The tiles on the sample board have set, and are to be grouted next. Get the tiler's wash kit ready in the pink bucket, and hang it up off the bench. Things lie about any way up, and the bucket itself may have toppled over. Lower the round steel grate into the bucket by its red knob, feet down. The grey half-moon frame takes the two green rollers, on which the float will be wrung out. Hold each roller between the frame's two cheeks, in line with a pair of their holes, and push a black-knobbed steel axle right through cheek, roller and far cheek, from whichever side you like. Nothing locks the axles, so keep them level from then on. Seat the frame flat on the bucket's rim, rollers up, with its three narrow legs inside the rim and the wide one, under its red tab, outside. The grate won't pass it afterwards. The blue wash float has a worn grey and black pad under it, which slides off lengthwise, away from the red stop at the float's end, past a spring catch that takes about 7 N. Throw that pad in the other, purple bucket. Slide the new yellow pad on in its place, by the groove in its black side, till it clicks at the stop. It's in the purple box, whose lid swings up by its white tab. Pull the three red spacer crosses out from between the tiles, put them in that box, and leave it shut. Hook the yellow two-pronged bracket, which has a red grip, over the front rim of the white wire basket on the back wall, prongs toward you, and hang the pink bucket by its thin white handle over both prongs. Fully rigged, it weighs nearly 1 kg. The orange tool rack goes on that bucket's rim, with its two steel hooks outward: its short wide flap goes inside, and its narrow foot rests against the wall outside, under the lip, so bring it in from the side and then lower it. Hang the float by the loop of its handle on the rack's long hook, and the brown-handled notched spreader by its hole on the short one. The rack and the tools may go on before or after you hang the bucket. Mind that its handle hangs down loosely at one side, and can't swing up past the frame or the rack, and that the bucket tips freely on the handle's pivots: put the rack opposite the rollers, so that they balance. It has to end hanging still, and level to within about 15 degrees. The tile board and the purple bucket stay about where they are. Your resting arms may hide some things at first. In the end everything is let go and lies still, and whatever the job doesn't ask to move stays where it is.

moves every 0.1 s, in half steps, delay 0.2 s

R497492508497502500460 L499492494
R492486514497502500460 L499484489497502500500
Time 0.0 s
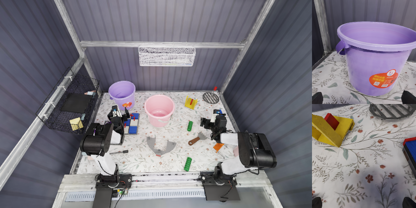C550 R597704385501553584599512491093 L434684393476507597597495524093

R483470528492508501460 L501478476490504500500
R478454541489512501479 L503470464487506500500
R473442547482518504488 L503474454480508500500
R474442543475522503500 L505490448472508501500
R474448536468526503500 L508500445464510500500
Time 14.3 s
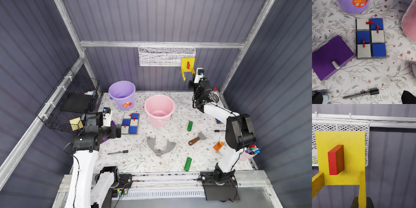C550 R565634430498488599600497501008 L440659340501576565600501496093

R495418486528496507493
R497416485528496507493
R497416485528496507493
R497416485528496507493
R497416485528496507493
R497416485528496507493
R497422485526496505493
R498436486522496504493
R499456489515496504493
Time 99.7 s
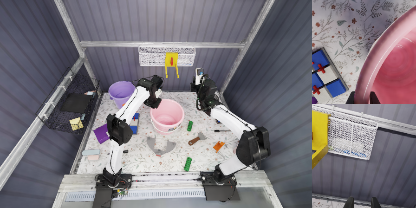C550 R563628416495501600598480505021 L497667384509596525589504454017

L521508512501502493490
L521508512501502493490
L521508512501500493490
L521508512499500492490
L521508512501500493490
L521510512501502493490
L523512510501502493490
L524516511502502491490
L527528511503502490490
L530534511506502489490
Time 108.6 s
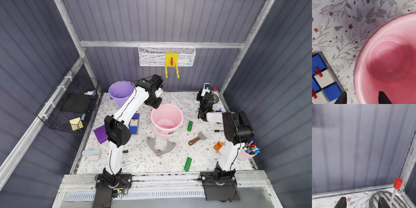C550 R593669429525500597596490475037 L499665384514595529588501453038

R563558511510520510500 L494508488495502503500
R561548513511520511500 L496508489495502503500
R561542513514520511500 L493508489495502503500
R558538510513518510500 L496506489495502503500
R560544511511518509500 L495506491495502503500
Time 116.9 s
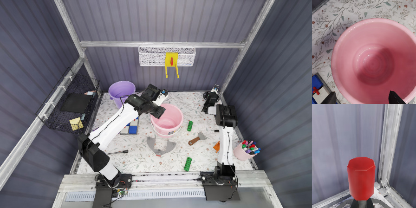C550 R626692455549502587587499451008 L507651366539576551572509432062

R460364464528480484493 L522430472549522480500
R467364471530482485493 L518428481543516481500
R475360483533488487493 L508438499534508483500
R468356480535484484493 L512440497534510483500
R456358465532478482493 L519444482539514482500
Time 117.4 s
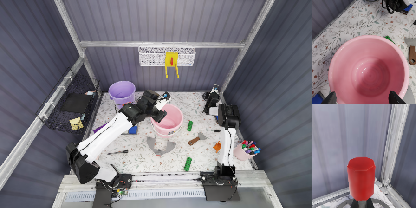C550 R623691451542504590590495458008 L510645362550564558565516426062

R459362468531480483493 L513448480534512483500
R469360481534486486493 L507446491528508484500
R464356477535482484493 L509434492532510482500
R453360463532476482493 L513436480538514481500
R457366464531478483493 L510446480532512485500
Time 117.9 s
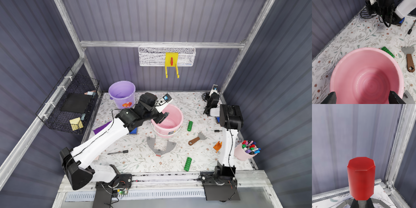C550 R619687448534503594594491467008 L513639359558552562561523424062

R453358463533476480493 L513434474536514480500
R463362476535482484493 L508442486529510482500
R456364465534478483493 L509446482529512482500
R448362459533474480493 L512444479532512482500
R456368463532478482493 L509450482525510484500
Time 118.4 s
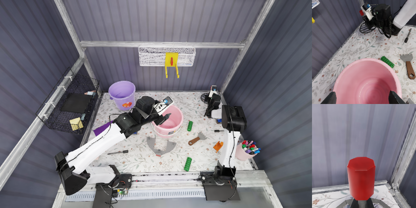C550 R613684443522503597597486478008 L516634355566540564556531423062

R451366462530474481493 L505452484522508484500
R446370458528472481493 L502454491521506486500
R438372449524466479493 L499464492517504488500
R434370448526464477493 L499474492512504491500
R432372447526464477493 L498476493509502492500
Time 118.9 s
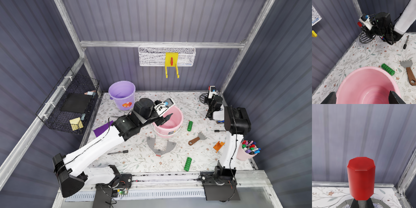C550 R606680437509504600598481492008 L517631353570533563553535423062

R431378446524464476493 L497476495509502492500
R430386443521464476493 L497476495509502492500
R430388443521462476493 L497476495509502492500
R432392441520462478493 L497476495509502492500
R432396441520462478493 L497476495509502492500
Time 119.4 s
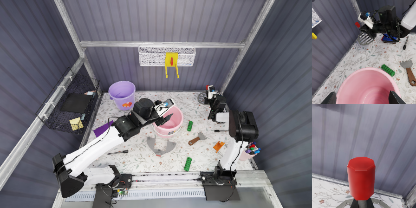C550 R596670428487504599595472513008 L518631353571533563552536423062

R431400439520462478493 L497476495507502491500
R431404439519462476493 L495476496507500491500
R430406437519462476493 L495476496507500491500
R428406436519462476493 L495476496509500492500
R425408436520460478493 L495476496509500492500
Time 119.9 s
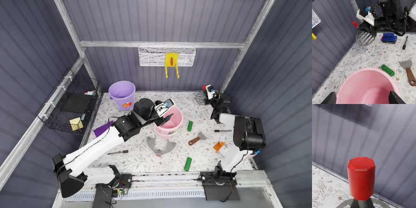C550 R587662421469506595588465531008 L518631353571533563552536422062

R424410435520460478493 L495476496509500492500
R424412435519460479493 L495476496509500492500
R427412435519460479493 L495476496507500491500
R427406435522458479493 L495478496507500491500
R431402436523458480493 L497482498506500492500
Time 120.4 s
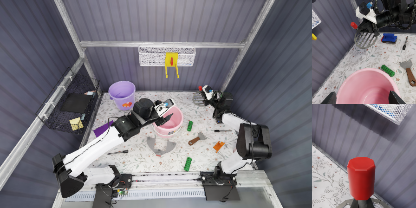C550 R577657411451512586577459549008 L518631352571532563552536423062

R429402434523458480493 L497484498508500493500
R429406432523458480493 L496484499507500495500
R429412432523458480493 L497486498505500494500
R430416430522458482493 L497484498505500494500
R433422430522460482493 L497484498505500494500
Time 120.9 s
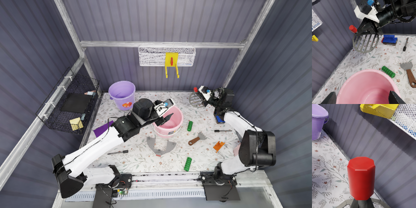C550 R566651403435518573560454565008 L518630352571531563552536423062

R434424428521460483493 L496484499505500494500
R437428428522460484493 L495484496505500494500
R442428429521460486493 L495486496505500494500
R445432431521462489493 L497484498505500494500
R448436434521464489493 L497486498505500494500
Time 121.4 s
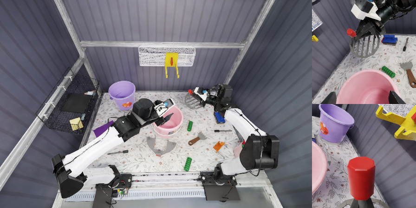C550 R556647394423526558541450576008 L518630352571531563552536423062

R451440436522466492493 L496484499505500494500
R454440439522466492493 L497484498505500494500
R457442441521468493493 L496484499505500494500
R458442444519468495493 L497484498505500494500
R458450447518470496493 L497484498505500494500
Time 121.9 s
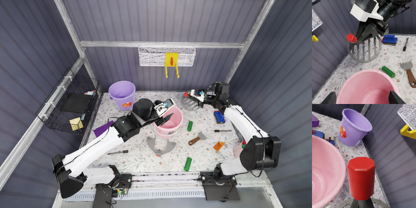C550 R548645387417532545525448582008 L518630352571531563552536423062

R461456449518470496493 L497486498505500494500
R461462452515472497493 L497484498505500494500
R463464456515472497493 L497486498505500494500
R465466457514472498493 L497484498505500494500
R465468457514474501493 L497484498505500494500
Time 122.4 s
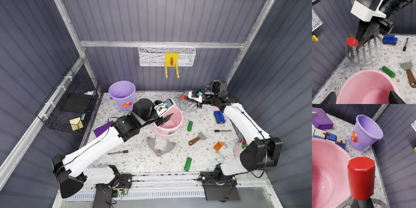C550 R542642380414537535511446584008 L518630352571531563552536423062

R466468458514474501493 L497484498505500494500
R465468457514474501493 L497486498505500494500
R467464461514474501493 L497486498505500494500
R467466461514474501493 L497486498505500494500
R468468463513474503493 L496488499504500495500
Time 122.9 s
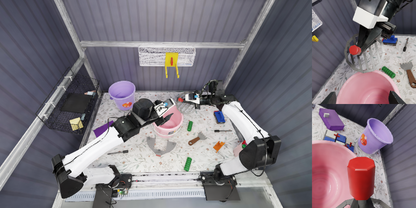C550 R538643377413541527502447585008 L518630352572530563552536423062

R470470461513476503493 L496490499
R470470461512476504493 L497490498
R470468461512476504493 L496490499
R473466469513480505493 L496490499
R477466471513480505493 L497490498
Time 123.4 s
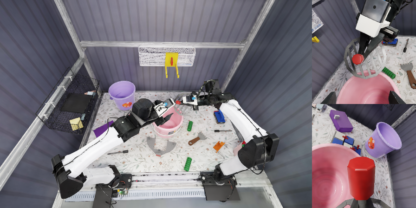C550 R535644373412544520492447584008 L518629352572530563553536423062

R478468470512482504493 L497490498
R478468473511482506493 L496490499
R478470470511482506493 L496490499
R478472470512482504493 L497490498
R478470473512482507493 L497490498
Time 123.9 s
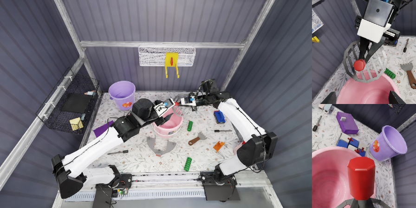C550 R532644370412546515487447584008 L518629352572530563553536423062

R483468476512486507493 L496490499
R486466482512488507493 L496490499
R488466483511488509493 L497490498
R488464483513488510493 L497490498
R488466483513490510493 L496490499
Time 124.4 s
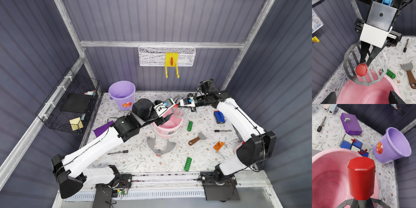C550 R531645369413547512483448584008 L518629352572530563553536423062

R488466483511490509493 L496490499
R488466483511490509493 L497490498
R488466483511490509493 L497490498
R488466483511490509493 L496490499
R488466483511490509493 L496490499
R490468484511490509493 L497490498
R493470487509492507493 L497490498
R497476490508494506493 L496490499
R499480492506496505493 L496490499
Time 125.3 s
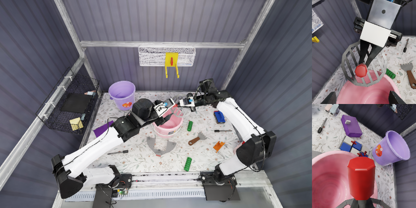C550 R530644368412546511482446582008 L518629352572530563553536423062

R499484492505496507493 L497490498
R499484492503496505493 L497490498
R499484492503498505493 L497490498
R501486493505498504493 L496490499
R501486493505498504493 L496490499
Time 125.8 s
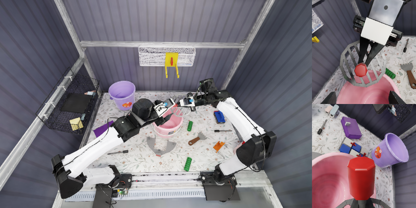C550 R529643368411545510481445581008 L518629352572530563553536423062

R501486493505498504493 L497492498
R501486493505498504493 L498494499
R501486493505498504493 L497496500
R501486493 L499496502
R499488494 L500494500
R501490496 L499494502
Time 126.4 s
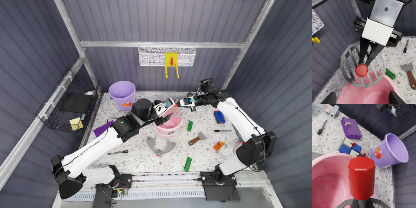C550 R529642368411545510481444581008 L518629352572529563553536423062

R498496499 L497494500
L500496500
L499496502
L499494502
L497496500
R497504498 L497496500
R494506495498496499493 L499496502
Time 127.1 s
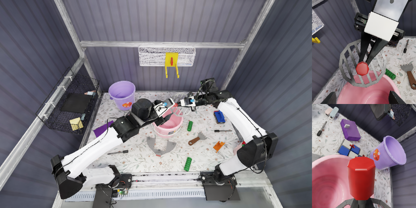C550 R529641367410543510481443580008 L518629352572529563553536423062

R494506495500498497493 L498494499
R497508498 L497494500
R498508499 L497494500
R502508501 L499496502
R502508501 L497494500
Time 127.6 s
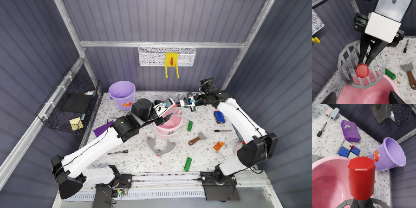C550 R528640366410543509480442579008 L518629352572529563553536423062

R502508501 L497494500
R502508501 L499496502
R502508501 L499496502
R502508501 L499496502
R502506501 L497496500
R502506501 L497496500
R500506503 L497496500
R500506503 L497494500
R500504503 L497494500
R500504503 L497494500
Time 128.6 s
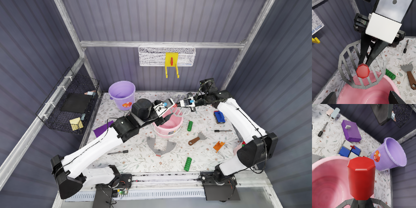C550 R528641366410543509480442579008 L518629352572528563553536423062

R500504503 L503492505
R500504503 L508490509
R500504503 L524494519
R500504503 L536500528500498500500
R500504503 L544504535
R500504503 L538500532500496500500
R500502503 L526492525
R500502503 L521484522502496497500
L518484522504496495500
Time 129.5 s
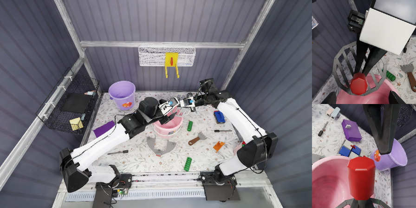C550 R528641366411544509480442579008 L524632356572531562551536422062

L518488522502496497500
L518494522
L517494521
L514492518502496497500
L511490519502496497500
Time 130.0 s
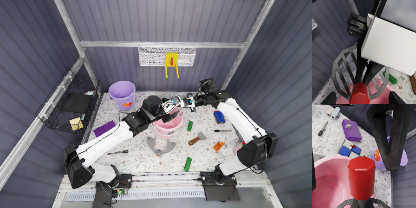C550 R529641366411544509480442579008 L527633359572531562551536422062

L510488516502496497500
L509490515502496497500
L506492512
L504492511
L504494511
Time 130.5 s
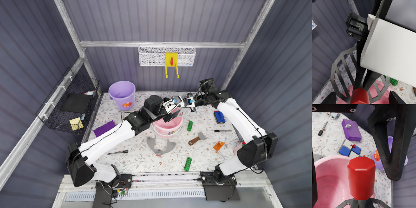C550 R529641366411544509480442579008 L528633360572531562551536422062

L504496511
L503496510
L503496510
L502494507
L501492506
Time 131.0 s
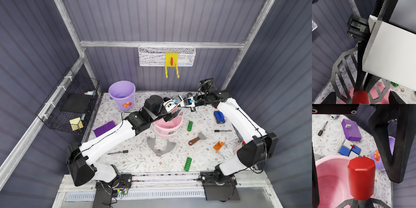C550 R529641366411544509480442579008 L528633360572530563552537423062

L502490504
L502492504
L500492503
L500492503
L500492503
L500494503
L500492503
L500492503
L500492503
L500492503
L500492503
L500494503
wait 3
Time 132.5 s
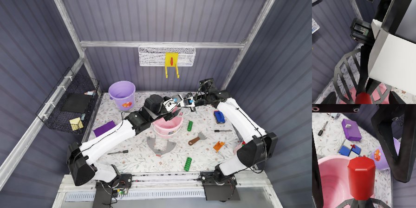C550 R529641366411544509480443579008 L528632361571529564553537424062

L500502500497500500460
L500502500498500499460
L500502500500500500460
L500504500499500502477
L500504500499500502479
